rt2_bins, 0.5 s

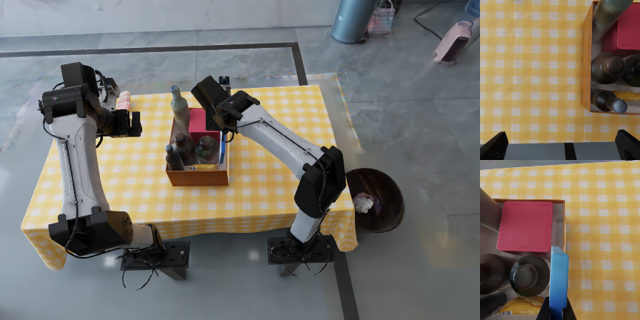R 340 -3 256, 62 6 -78, 0 -100 -8, 9. L 272 276 309, 45 1 -89, 2 -100 0, 95. Camera -198 -39 893, 52 -1 -85, -4 -100 -1

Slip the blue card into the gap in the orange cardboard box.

0 137 133 93 116 144 124 255 128 128 128 128 128 128 0
